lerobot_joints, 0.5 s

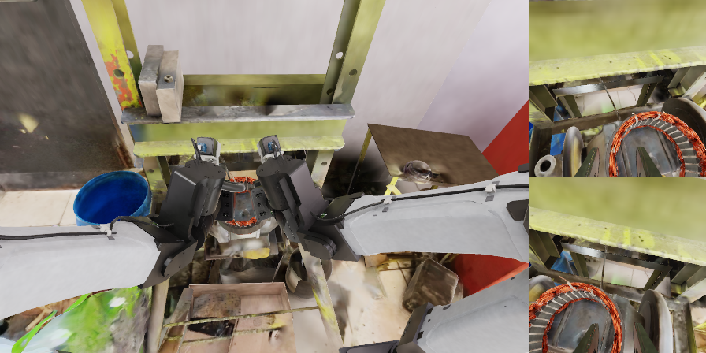R joints 43 85 35 16 30 13, 337 -51 912, 86 13 -49, 19 -98 9, 29. L joints -40 83 31 23 -22 -15, 338 53 916, 86 -22 -45, -23 -97 5, 31. Camera -45 36 1374, 65 -14 -75, -13 -99 7
{"right_j1.pos": 43.2, "right_j2.pos": 85.4, "right_j3.pos": 34.8, "right_j4.pos": 16.4, "right_j5.pos": 30.0, "right_j6.pos": 12.6, "right_grip.pos": 32, "left_j1.pos": -39.5, "left_j2.pos": 83.4, "left_j3.pos": 30.8, "left_j4.pos": 23.1, "left_j5.pos": -22.2, "left_j6.pos": -15.3, "left_grip.pos": 34}

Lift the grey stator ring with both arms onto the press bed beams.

{"right_j1.pos": 41.8, "right_j2.pos": 94.2, "right_j3.pos": 32.6, "right_j4.pos": 26.4, "right_j5.pos": 28.3, "right_j6.pos": 12.6, "right_grip.pos": 33, "left_j1.pos": -38.8, "left_j2.pos": 95.1, "left_j3.pos": 29.4, "left_j4.pos": 33.3, "left_j5.pos": -21.6, "left_j6.pos": -14.8, "left_grip.pos": 35}
